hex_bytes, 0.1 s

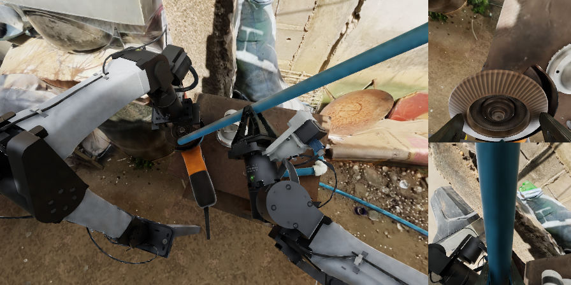R 31 333 203, -9 -14 99, 68 72 16, 20. L -162 507 277, 1 100 0, 100 -1 7, 86. Camera 615, -12 91 39, 99 13 0

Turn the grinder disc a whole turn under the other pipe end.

80380580880580A7FFFFF7E87FF7758018037F70FF
